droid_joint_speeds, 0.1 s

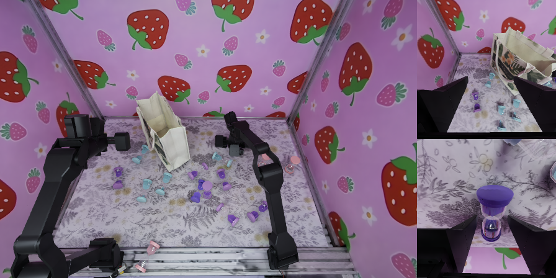R joints 15 138 114 -48 6 -162, 526 -181 26, 33 -3 -94, 6 100 -1, 56. L joints 1 69 76 -44 0 0, 353 311 310, 80 2 -60, 2 -100 0, 86. Camera -116 -43 872, 63 -1 -78, -1 -100 0

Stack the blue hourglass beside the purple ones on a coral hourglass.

[0.01, -0.01, -0.01, -0.01, 0.00, 0.00, 0.35, 0.00, 0.00, 0.00, 0.00, 0.00, 0.00, 0.00]
